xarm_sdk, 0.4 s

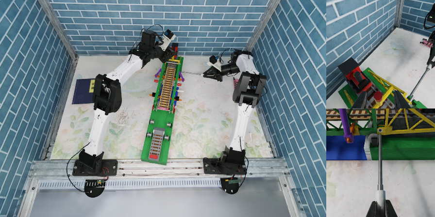R 500 -260 101, 14 84 -52, 98 -18 -2, 12. L 567 -61 214, 52 -76 -40, -83 -56 -1, 36. Camera -171 13 890, 49 -3 -87, -1 -100 2
right.set_servo_cartesian([499.5, -259.6, 101.4, -178.0, -58.6, 78.1])
right.set_gripper_position(108)
left.set_servo_cartesian([566.6, -61.1, 214.0, -179.1, -66.6, -56.6])
left.set_gripper_position(334)

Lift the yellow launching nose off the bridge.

right.set_servo_cartesian([499.9, -259.7, 101.4, -178.2, -58.6, 78.3])
right.set_gripper_position(0)
left.set_servo_cartesian([573.6, -65.9, 186.7, -181.0, -65.5, -54.9])
left.set_gripper_position(331)
